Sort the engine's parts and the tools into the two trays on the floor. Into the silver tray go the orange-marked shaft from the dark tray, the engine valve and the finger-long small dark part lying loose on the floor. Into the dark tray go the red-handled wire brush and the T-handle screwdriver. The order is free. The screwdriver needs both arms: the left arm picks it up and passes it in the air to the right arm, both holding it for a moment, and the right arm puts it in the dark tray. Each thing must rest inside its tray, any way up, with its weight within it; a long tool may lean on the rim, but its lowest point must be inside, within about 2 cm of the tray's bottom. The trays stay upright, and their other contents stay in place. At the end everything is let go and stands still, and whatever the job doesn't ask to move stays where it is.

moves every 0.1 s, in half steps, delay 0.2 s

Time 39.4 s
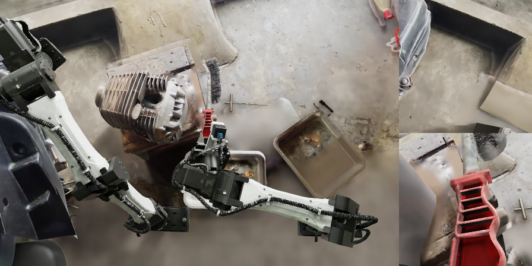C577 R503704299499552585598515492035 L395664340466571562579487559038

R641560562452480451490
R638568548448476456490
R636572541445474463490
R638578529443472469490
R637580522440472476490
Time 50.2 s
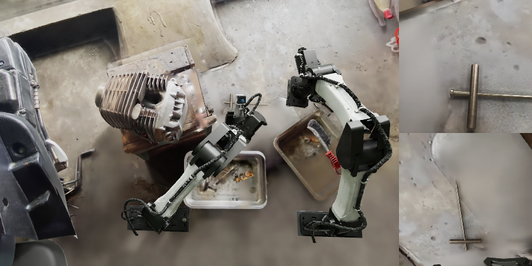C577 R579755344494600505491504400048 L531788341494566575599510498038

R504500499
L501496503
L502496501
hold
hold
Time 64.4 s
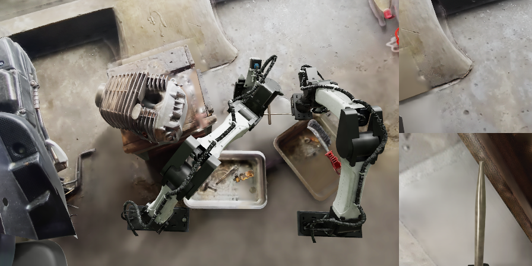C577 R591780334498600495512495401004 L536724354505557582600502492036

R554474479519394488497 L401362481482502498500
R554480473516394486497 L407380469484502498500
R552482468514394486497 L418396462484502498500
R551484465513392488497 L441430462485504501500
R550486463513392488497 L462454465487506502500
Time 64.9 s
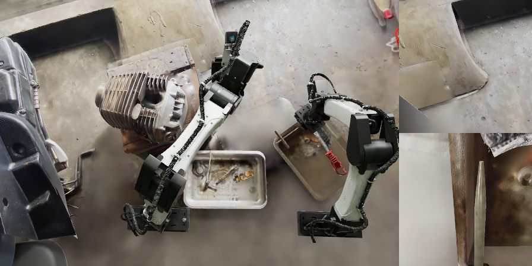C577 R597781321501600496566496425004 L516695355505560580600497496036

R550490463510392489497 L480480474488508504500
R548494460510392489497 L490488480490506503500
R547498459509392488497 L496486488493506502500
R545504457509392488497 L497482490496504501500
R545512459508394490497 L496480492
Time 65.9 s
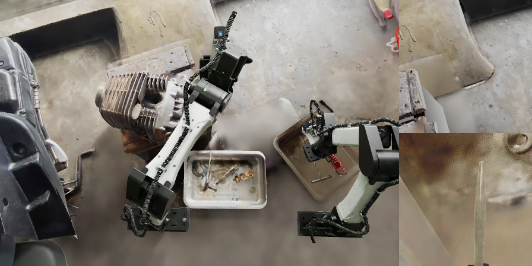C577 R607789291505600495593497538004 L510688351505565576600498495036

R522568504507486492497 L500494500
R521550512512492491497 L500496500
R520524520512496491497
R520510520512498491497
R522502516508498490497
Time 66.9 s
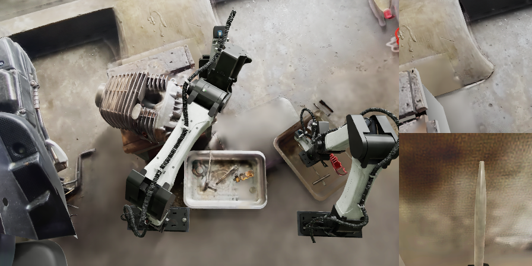C577 R609803289506600499585495552004 L510687351506565576600497495036

R507502498
hold
hold
hold
hold
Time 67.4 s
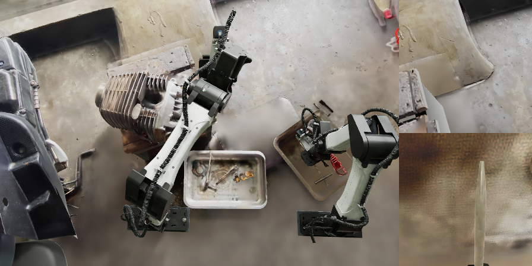C577 R611804290509600500585492552004 L510687351506565576600497495036

hold
R498510499
R498518499
R497522501
R498520506
R500510513504500499523
R499504515506500500523
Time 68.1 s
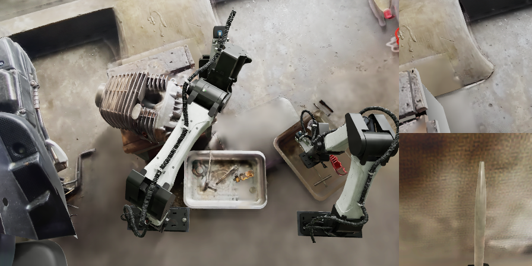C577 R611806288509600498585493552004 L510687351506565576600497495036

R499484515504500501517
R498468516
R498436518
R500406523504504501500
R506398555506516502511
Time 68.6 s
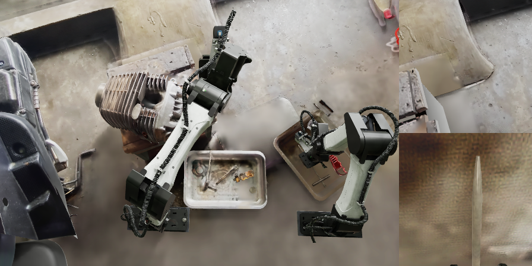C577 R611807288510600498585493553026 L510687351506565576600497495036

R511410570504530501511
R522438597501550504517
R529450621502566505512
R537468628502578507514
R536492611497584509508
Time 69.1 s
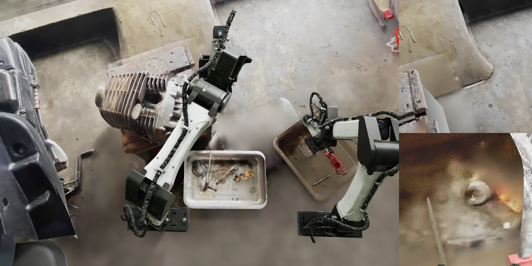C577 R614792307510599505591488541046 L510687351506565576600497495036

R535514585491584514514
R537518575492586516510
R539516574494586517515
R542514573498586516510
R541514562498586518515
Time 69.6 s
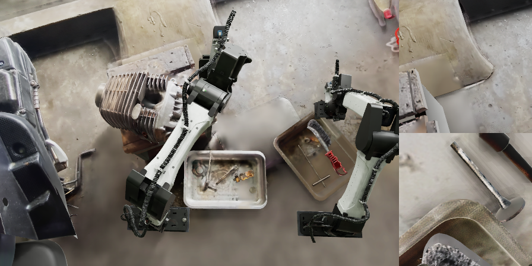C577 R626791337512599507599488494068 L510687351506565576600497495036

R537516550498584518510
R529514532496576518511
R521514518496570518507
R508510503494554517506
R497506497494542517500
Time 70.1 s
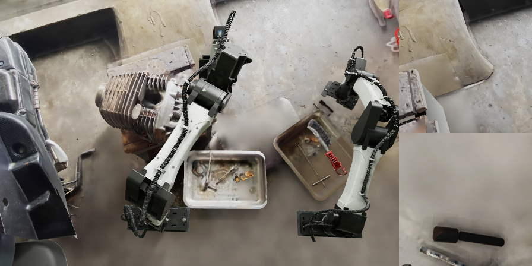C577 R639794354512599507585493448090 L510687351506565576600497495036

R486504491495526515500
R482502491495516513500
R481502493498510512500
R482502496498508510500
R484504498498508510500
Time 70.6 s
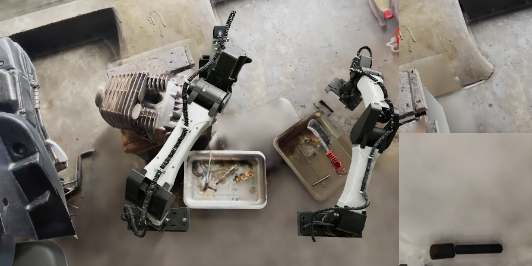C577 R642795355510599503574495433093 L510687351506565576600497495036

R484502498498506510500
R485502499499506508500
R488502498500504506500
R494502500
R496502499
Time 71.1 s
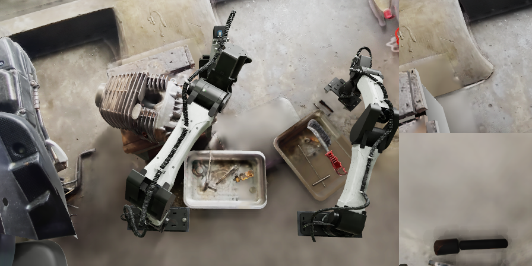C577 R640795355506600503572497431093 L510687351506565576600497495036

hold
hold
hold
R494516494499498497500
R487530489499496497500
R482548485501494498500
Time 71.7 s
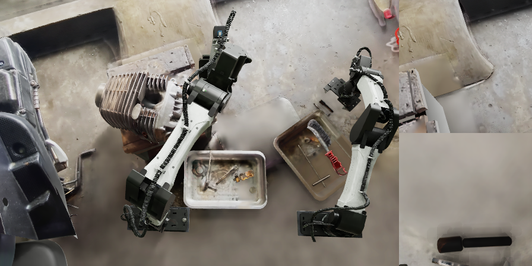C577 R640795355505600503572498430093 L510687351506565576600497495036

R481556489503494497500
R485546505508494496500
R488536517510494495500
R491532520510494497500
R493534512507494498500
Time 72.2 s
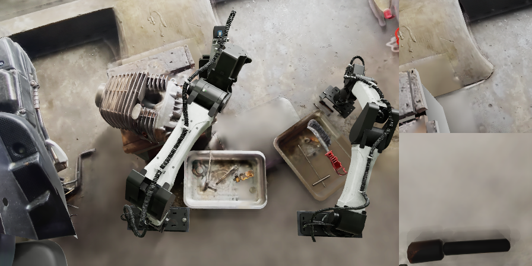C577 R638803350504600499572496431093 L510687351506565576600497495036

R495528509505494498500
R496518511505494498500
R496506516506496496500
R496502516506496496500
R496502516505496498500
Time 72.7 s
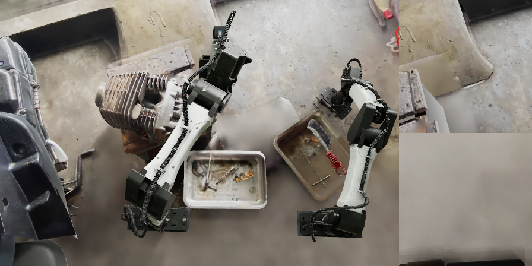C577 R637808350504600500572497431093 L510687351506565576600497495036

R496502516505494498500
R495502513505496498500
R497500514505496498500
R498496510
R501498504
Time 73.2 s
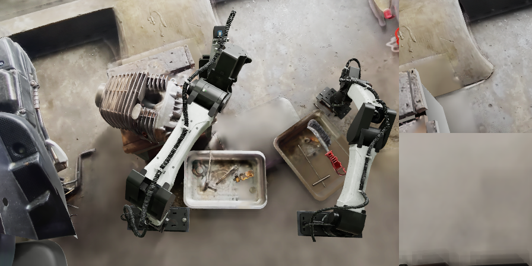C577 R636809350504600501573498431093 L510687351506565576600497495036

hold
hold
R503498499
R503498499
hold
hold
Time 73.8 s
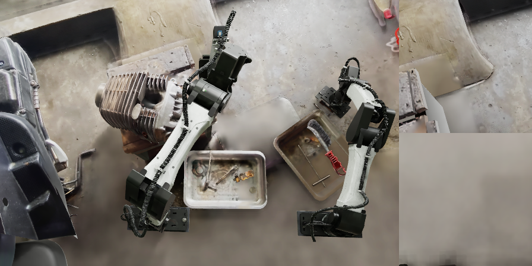C577 R636809352505600503574498432093 L510687351506565576600497495036

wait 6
R503502499
R503506499
R503506499500500500493
R501504498500500500493
R501506498
R501506498
R501504498
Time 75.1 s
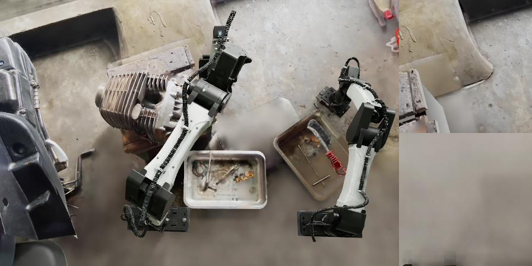C577 R636809352505600503574498433087 L510687351506565576600497495036

R499506497
R501504498500500500460
R501504498500500500460
R499504497498500499460
R497504497497500501460
R499504496497500501460
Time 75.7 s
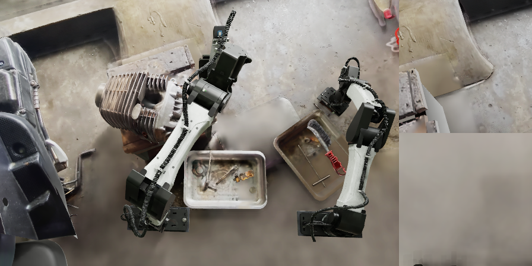C577 R636809352505600503574498433073 L510687351506565576600497495036

R501504498
R499504497
R498504499
R499504497
R499504497
R499504497
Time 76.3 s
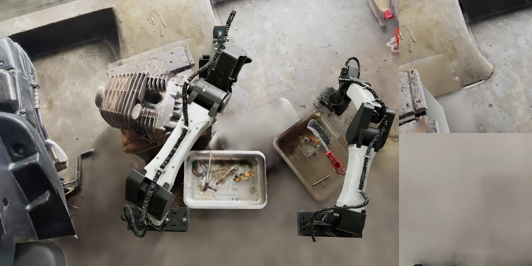C577 R636809352505600503574498433073 L510687351506565576600497495036

R499504497
R499504497
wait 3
R500486500
R501466503
R501430504
R500394506
R468362507500496500490
R435334515503494499490
R393326521509488499490
R356336522511484498490
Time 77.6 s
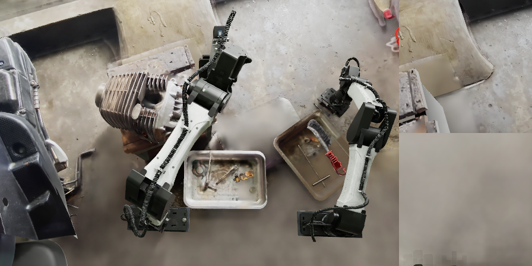C577 R635805349504600498575496433073 L510687351506565576600497495036

R334366500509484499490
R332392482507486498490
R341408464506490500490
R350412461513492500490
R356410458517492500490
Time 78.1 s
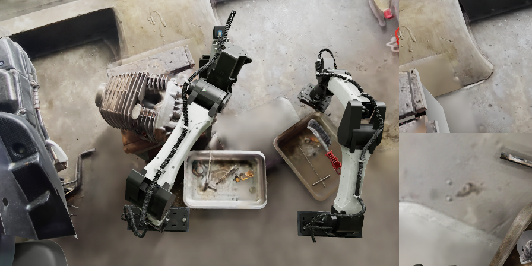C577 R605788345504600497585495447073 L510687351506565576600497495036

R356408457521490501490
R357414448520490503490
R360422439520490503490
R368432425519490505490
R373438416519490507490
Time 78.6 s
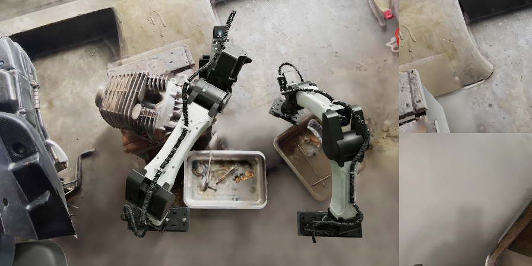C577 R575782328506600495591493460073 L510687351506565576600497495036

R381444406517488506490
R382448402518488509490
R389454394518488509490
R394458387516488510490
R402464384516486510490
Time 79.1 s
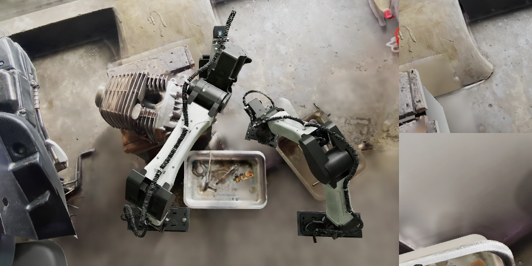C577 R552781304508600497597492476073 L510687351506565576600497495036

R407470381515486512490
R420478373515486512490
R428486370514486514490
R441504375512488515490
R448520384512490515490
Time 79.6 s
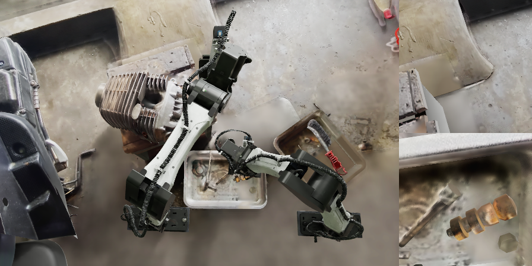C577 R536783273509600500599491495073 L510687351506565576600497495036

R459542424511496517490
R471568456510502514490
R490578486507508509490
R496570501505510508490
R488544509507510511490
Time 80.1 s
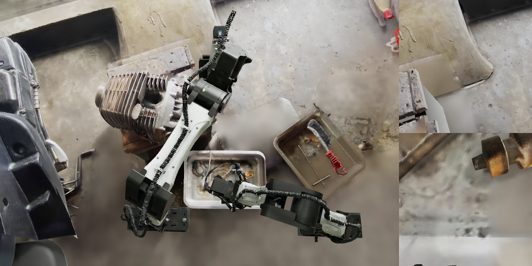C577 R530795252506600503600494508073 L510687351506565576600497495036

R481526510507508511490
R480506510507506511490
R480492510507506509490
R479484511505506508490
R483482511505506508490
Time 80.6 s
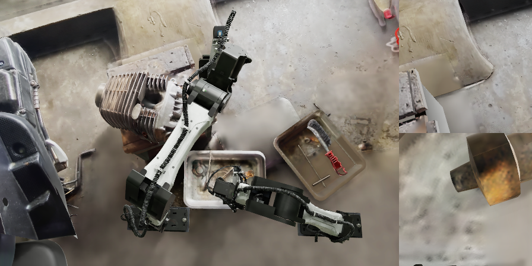C577 R532806251505600503600494506073 L510687351506565576600497495036

R484482509506506506490
R487482508504506506490
R489482507505506504490
R491482507505504504490
R491484507505502504490
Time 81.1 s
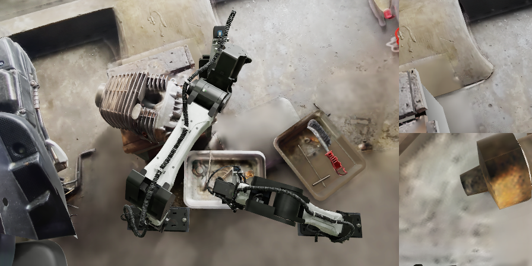C577 R531806252504600504600496504073 L510687351506565576600497495036

R491484507
R492486505
R497492503
hold
R503502499
